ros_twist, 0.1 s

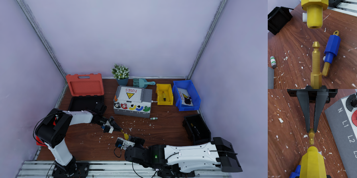R 124 -36 147, 68 46 -58, 73 -42 54, 26. L 209 32 81, -30 -90 -31, -74 43 -53, 10. Camera -117 -69 877, 64 1 -77, 0 -100 -1

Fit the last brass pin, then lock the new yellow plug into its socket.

right_twist: {linear: {x: 0.000, y: 0.000, z: 0.000}, angular: {x: 0.00, y: 0.00, z: 0.00}}
right_gripper: {position: 0.014}
left_twist: {linear: {x: 0.001, y: -0.003, z: -0.001}, angular: {x: 0.00, y: 0.00, z: 0.00}}
left_gripper: {position: 0.000}
